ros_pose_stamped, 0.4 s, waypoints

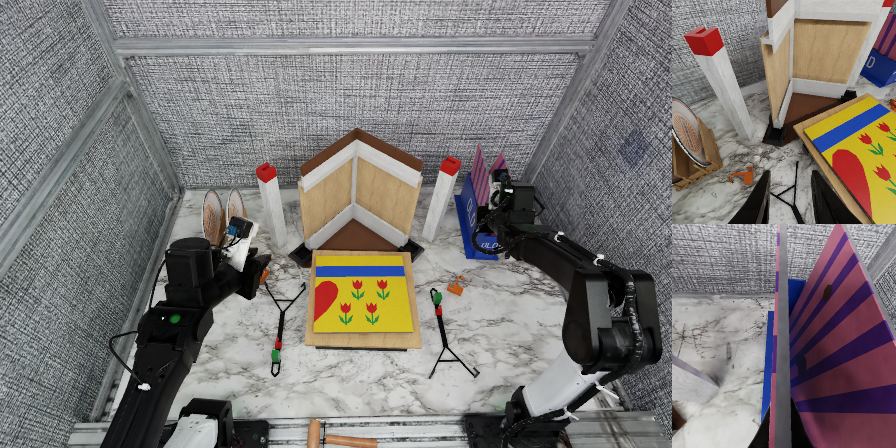R 482 -339 172, 81 -14 -56, -9 -99 11, 6. L 285 215 264, 79 -45 -42, -49 -87 0, 30. Camera -151 66 873, 65 -1 -76, -2 -100 0
right_pose: {position: {x: 0.4817, y: -0.3389, z: 0.1718}, orientation: {x: 0.884, y: -0.016, z: 0.462, w: 0.071}}
right_gripper: {position: 0.0059}
left_pose: {position: {x: 0.2847, y: 0.2152, z: 0.2645}, orientation: {x: 0.815, y: -0.216, z: 0.519, w: 0.137}}
left_gripper: {position: 0.0302}

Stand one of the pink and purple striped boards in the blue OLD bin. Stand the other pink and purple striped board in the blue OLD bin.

right_pose: {position: {x: 0.4758, y: -0.3388, z: 0.1570}, orientation: {x: 0.888, y: -0.015, z: 0.453, w: 0.071}}
right_gripper: {position: 0.0000}
left_pose: {position: {x: 0.2845, y: 0.2143, z: 0.2653}, orientation: {x: 0.814, y: -0.218, z: 0.521, w: 0.134}}
left_gripper: {position: 0.0296}
